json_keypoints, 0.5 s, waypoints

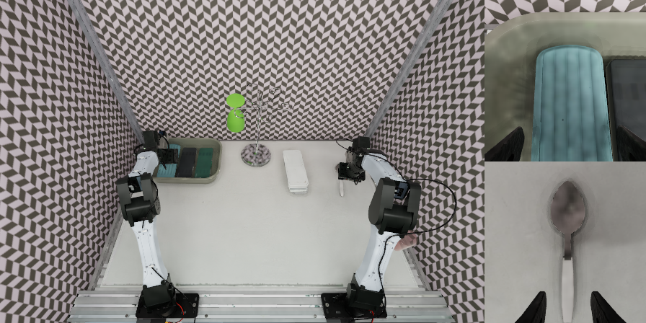R 480 -396 58, 31 -7 -95, -19 -98 1, 43. L 605 419 57, 64 1 -77, 1 -100 0, 86. Camera -117 57 897, 63 0 -77, 0 -100 0
{"right": {"points": [442.3, -387.5, 171.7, 485.8, -364.7, 57.7, 474.1, -426.6, 58.3]}, "left": {"points": [528.2, 417.9, 149.6, 605.1, 365.7, 57.1, 604.2, 471.5, 57.1]}}

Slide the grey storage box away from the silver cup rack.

{"right": {"points": [442.3, -387.7, 171.9, 485.8, -365.5, 57.9, 474.3, -426.3, 58.5]}, "left": {"points": [504.1, 386.6, 207.8, 554.6, 344.4, 101.4, 579.1, 410.8, 110.6]}}
